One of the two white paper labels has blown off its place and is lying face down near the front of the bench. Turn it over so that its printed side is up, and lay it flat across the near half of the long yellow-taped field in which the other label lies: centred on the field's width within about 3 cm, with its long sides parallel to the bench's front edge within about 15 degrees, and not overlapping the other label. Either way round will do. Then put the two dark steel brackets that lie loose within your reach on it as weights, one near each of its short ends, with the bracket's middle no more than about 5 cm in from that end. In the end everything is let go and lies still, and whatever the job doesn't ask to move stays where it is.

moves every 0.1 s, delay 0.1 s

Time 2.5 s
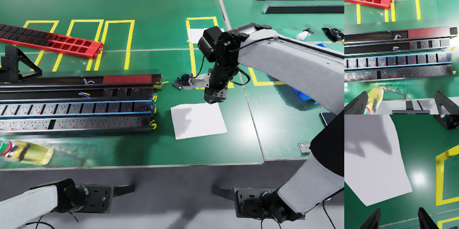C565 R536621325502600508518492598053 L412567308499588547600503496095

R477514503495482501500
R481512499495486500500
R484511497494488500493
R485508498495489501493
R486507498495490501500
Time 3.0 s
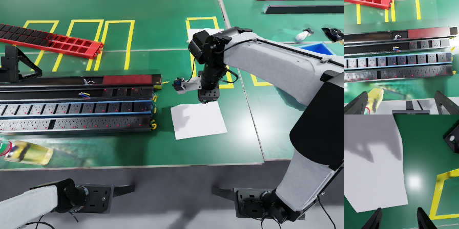C565 R530625328501600506502494600049 L412567308499588547600503496095

R488508496494490500500
R488508495494491500500
R491506494495493500500
R491506492495493500500
R491506493494493500500
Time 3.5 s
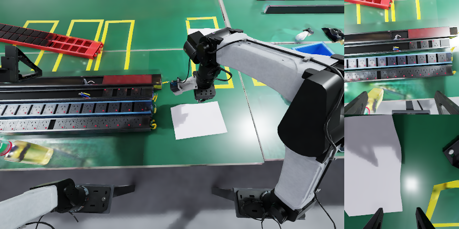C565 R527628329501600505494495600047 L412567308499588547600503496095

R490507493494493500500
R492506493494494500500
R494505491495496500500
R495502491495497500500
R495502492496497500500
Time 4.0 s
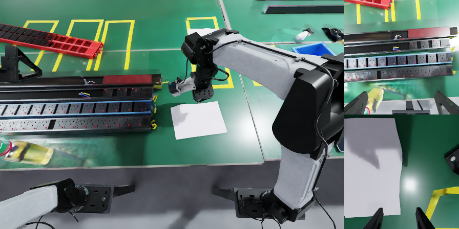C565 R525629330501600504490496599047 L412567308499588547600503496095

R495502492496497500500
R496502492496498500500
R497502493496498500500
R498501494497499500500
R500501497
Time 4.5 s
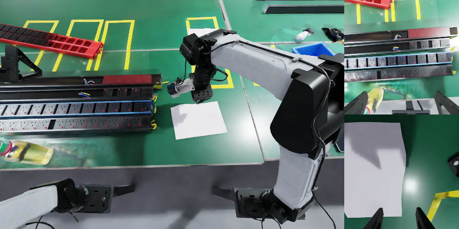C565 R524629328501600501488499599047 L412567308499588547600503496095

hold
hold
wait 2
R500505500
R500509499
R500520496
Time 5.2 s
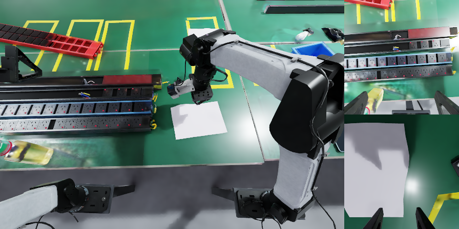C565 R524630328501600500487500599047 L412567308499588547600503496095

R500531493
R500534493500499500500
R498531498
R497524503
R497519503
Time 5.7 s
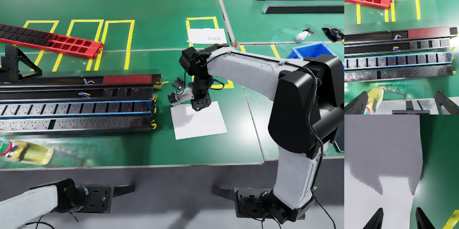C565 R525639325502600498486502599047 L412567308499588547600503496095

R498512503
R499508501
R500506500
R501506498
R501506497
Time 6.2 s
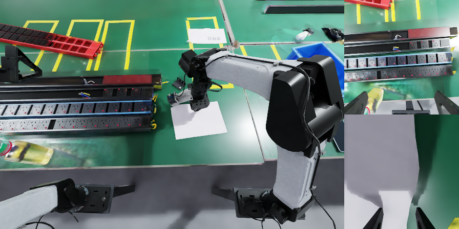C565 R524642326500600500486500599047 L412567308499588547600503496095

R501505497
R501504498500500500460
R500502499500500500460
R500501500500500500475
R501500497499500499492
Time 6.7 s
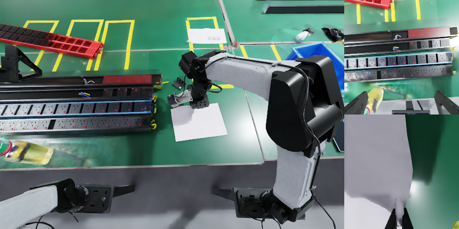C565 R524643326500600501486499599009 L412567308499588547600503496095

R501500497499500499492
R501500497499500499493
R501494498
R501488498
R502471501503501500493
R502454505508501500493
R502431514516502501493
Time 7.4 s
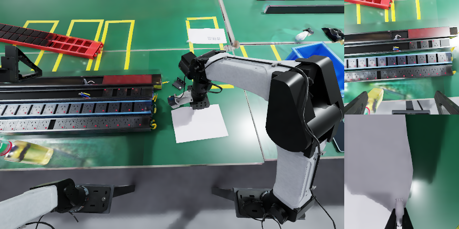C565 R525642324502600498486502599009 L412567308499588547600503496095

R501411522523503502493
R500425522520503503493
R503427523521504502493
R507431522521505501493
R511428533525505501493
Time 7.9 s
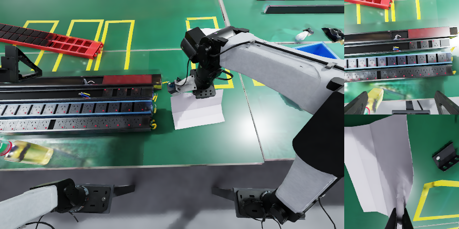C565 R525621329500599516486484598009 L412567308499588547600503496095

R512420544530505503493
R510435538525505503493
R512450542524504503493
R515462548523504502493
R517463556524504503493
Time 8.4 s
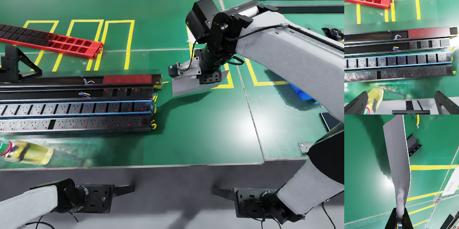C565 R526605338499593536488464593009 L412567308499588547600503496095

R514466548522504503493
R512470550522503503493
R511475554522503503493
R513479560522503503493
R513483553519504503493
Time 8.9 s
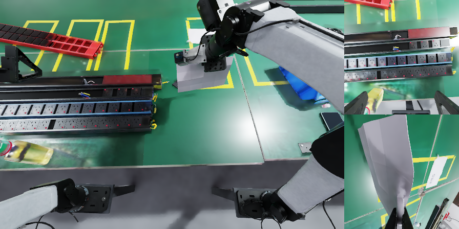C565 R530601351498586551490449585009 L412567308499588547600503496095

R513485554519503503493
R512482556521503503493
R513481561523503503493
R513481553520503503493
R513480554521503503493
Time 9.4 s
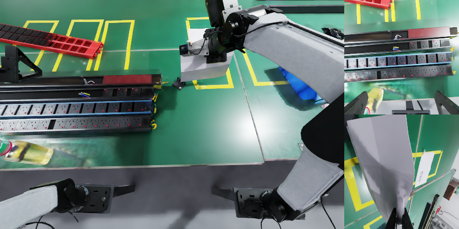C565 R534604366498579562492438578009 L412567308499588547600503496095

R513476557522503504493
R514475563524503504493
R513474554521503504493
R514473554522503504493
R513471555523502504493
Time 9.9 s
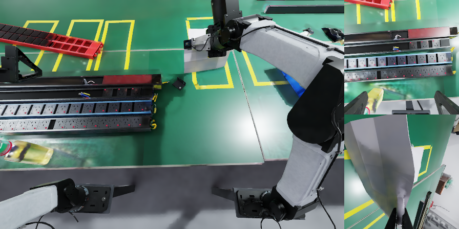C565 R539607381499570571493429570009 L412567308499588547600503496095

R513470560524502505493
R514471552522502504493
R514471547520502504493
R512469541519502504493
R510467540519502504493
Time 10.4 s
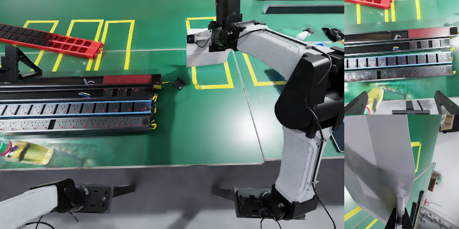C565 R542609395498561580495420560009 L412567308499588547600503496095

R510469536518502504493
R511471532516503503493
R511471528515503503493
R511470523514503503493
R511470522514503503493
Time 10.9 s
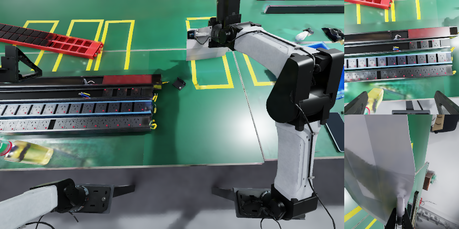C565 R542609402497554584496416554009 L412567308499588547600503496095

R511470522514502503493
R512471524514502503493
R512473524513503503493
R512472522513503503493
R510471518512503502493
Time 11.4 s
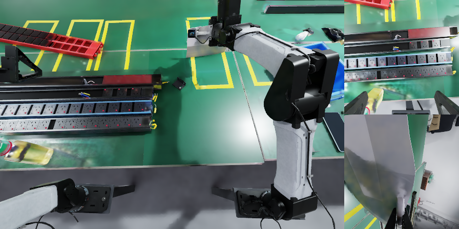C565 R543609405497551586497414551009 L412567308499588547600503496095

R510471515511503502493
R510471514511503502493
R510472514511503502493
R510473514511503502493
R509475513510503502493
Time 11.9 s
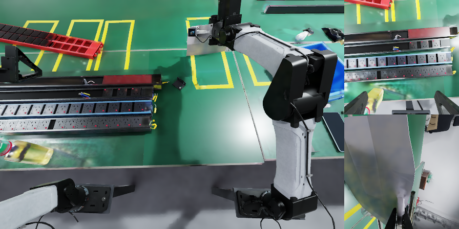C565 R544607407497549587497413549009 L412567308499588547600503496095

R507481509507502502493
R503490505504501501493
R500498501
R499502500
R499503499
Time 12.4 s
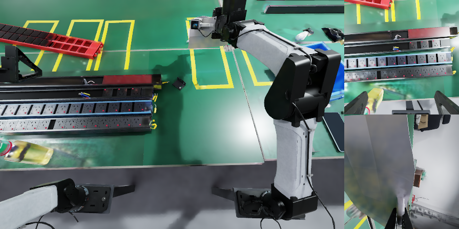C565 R546601410497542591500409542009 L412567308499588547600503496095

R499503499
R499502499
R499502499
R500502499
R500502499
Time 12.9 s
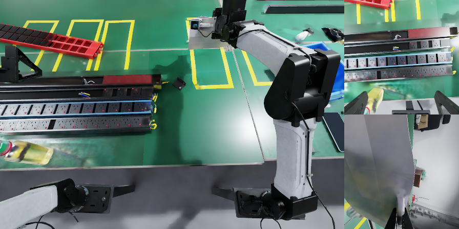C565 R546601410497542591500409542009 L412567308499588547600503496095

R500502499
hold
hold
hold
hold
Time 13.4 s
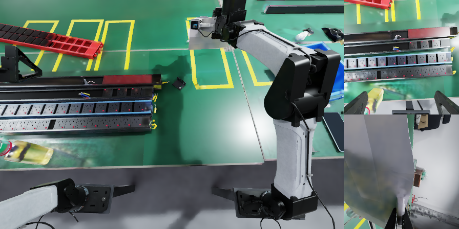C565 R546601410497542591500409542009 L412567308499588547600503496095

hold
hold
hold
hold
hold
